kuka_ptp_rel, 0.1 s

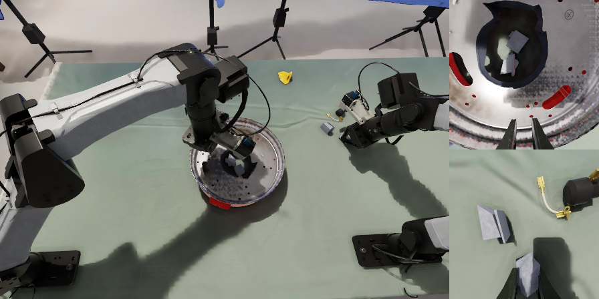R joints 3 89 44 -27 -6 -20, 305 -389 19, 30 13 -94, 41 -91 1, 21. L joints -56 139 134 -82 7 65, 253 17 85, -7 -10 -99, -86 52 1, 18. Camera -9 12 589, 45 -5 -89, -5 -100 3

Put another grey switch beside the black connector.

R: PTP_REL {A1 0.00, A2 -0.03, A3 -0.09, A4 0.05, A5 0.00, A6 0.00}
R: GRIP(0.3)
L: PTP_REL {A1 -0.08, A2 0.05, A3 0.08, A4 -0.01, A5 -0.13, A6 0.17}
L: GRIP(19.6)
